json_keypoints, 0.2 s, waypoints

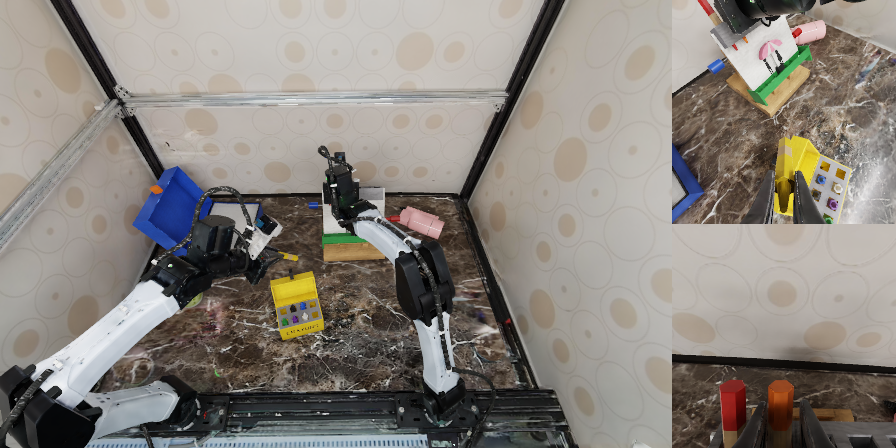R 582 -77 243, 93 3 -37, 4 -100 2, 24. L 293 83 273, 53 -62 -57, -77 -63 -3, 13. Camera -127 -55 897, 64 -1 -77, -1 -100 0
{"right": {"points": [470.2, -80.1, 286.4, 581.0, -54.6, 242.2, 582.7, -98.5, 242.9]}, "left": {"points": [229.4, 158.0, 341.7, 280.5, 72.7, 272.5, 306.1, 93.7, 273.4]}}

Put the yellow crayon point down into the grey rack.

{"right": {"points": [435.1, -81.2, 308.1, 546.0, -54.8, 265.0, 547.6, -97.9, 264.2]}, "left": {"points": [246.4, 157.6, 332.8, 316.8, 68.5, 292.7, 331.2, 82.4, 292.1]}}
